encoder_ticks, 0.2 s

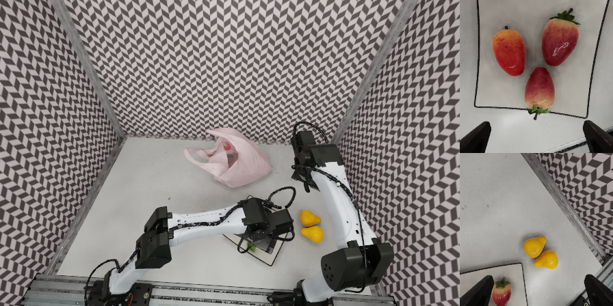R joints 10 90 98 -84 30 41, 316 -336 262, 29 -46 -84, -61 -77 21, 92. L joints -73 128 121 -73 -16 -48, 180 -137 121, 29 -10 -95, -41 -91 -3, 92. Camera -116 -48 881, 66 2 -75, 5 -100 2
2159,3073,3165,1091,2393,2510,92,1214,3500,3428,1213,1870,1507,92

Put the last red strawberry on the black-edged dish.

2159,3073,3165,1091,2393,2510,92,1211,3487,3444,1203,1869,1506,92
